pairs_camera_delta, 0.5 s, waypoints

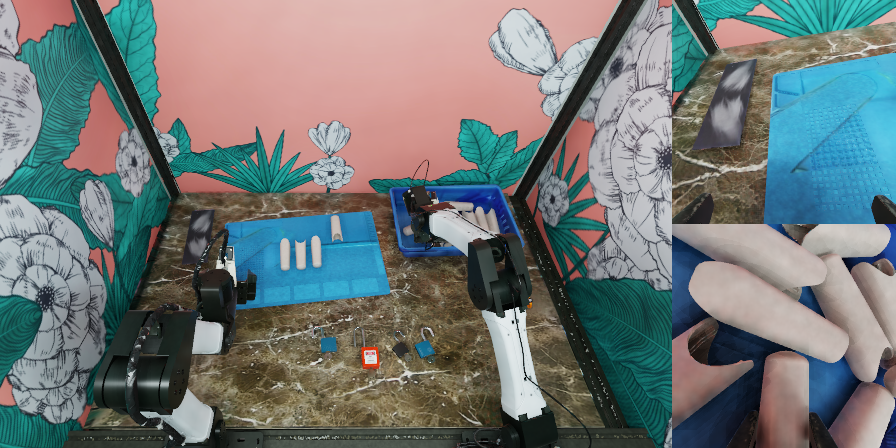R 306 32 1101, 47 16 87, 88 -7 -46, 28. L -275 126 943, -18 -41 89, 98 5 22, 96. Camera 891, 1 -64 -77

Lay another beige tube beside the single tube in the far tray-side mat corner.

R: position x=-8 y=-77 z=-78 rotation rx=+5.2 ry=-7.1 rz=+0.9 grip=-19 | L: position x=+0 y=+0 z=+0
